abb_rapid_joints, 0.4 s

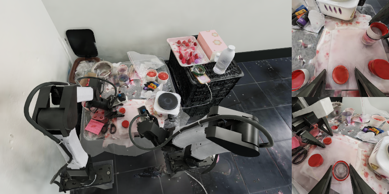R joints 61 75 10 26 35 24, 215 -32 48, 80 30 -52, 35 -94 0, 36. L joints -9 108 54 -29 45 78, 301 63 17, -1 -70 -71, -100 0 2, 63. Camera -123 -2 775, 54 -8 -84, -15 -99 0
T_ROB_R: MoveAbsJ [61.4,75.0,9.8,26.0,34.8,24.4], vmax, fine, tool0;
T_ROB_R: g_MoveTo 36.3;
T_ROB_L: MoveAbsJ [-9.1,108.3,54.5,-28.7,44.6,77.9], vmax, fine, tool0;
T_ROB_L: g_MoveTo 63.0;

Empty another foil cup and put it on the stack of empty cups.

T_ROB_R: g_MoveTo 69.6;
T_ROB_L: MoveAbsJ [-9.1,108.1,54.3,-28.5,44.6,77.6], vmax, fine, tool0;
T_ROB_L: g_MoveTo 24.7;
